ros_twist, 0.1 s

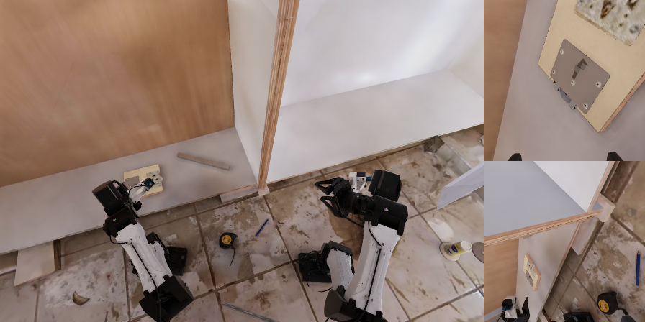R 166 -241 292, 56 56 -61, -43 -43 -79, 60. L 183 437 173, 65 38 -65, -42 -53 -73, 55. Camera -184 4 992, 54 1 -84, 4 -100 1

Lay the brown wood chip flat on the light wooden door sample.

right_twist: {linear: {x: 0.000, y: 0.000, z: 0.000}, angular: {x: 0.00, y: 0.00, z: 0.00}}
right_gripper: {position: 0.060}
left_twist: {linear: {x: -0.017, y: 0.030, z: 0.005}, angular: {x: -0.11, y: -0.05, z: 0.28}}
left_gripper: {position: 0.056}
